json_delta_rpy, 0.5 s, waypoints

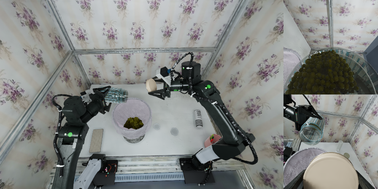R 274 -9 465, 22 94 -26, 97 -17 19, 75. L 254 206 434, 85 -52 -11, 11 -3 99, 76. Camera -127 53 878, 64 -2 -77, -2 -100 0

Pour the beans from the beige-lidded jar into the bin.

{"right": {"position": {"x": 31.4, "y": -10.8, "z": -80.3}, "rotation": {"roll": -11.1, "pitch": 10.2, "yaw": -4.6}, "grip": 0.63}, "left": {"position": {"x": -5.2, "y": 1.1, "z": 20.0}, "rotation": {"roll": 18.7, "pitch": -10.9, "yaw": -4.3}, "grip": 0.63}}
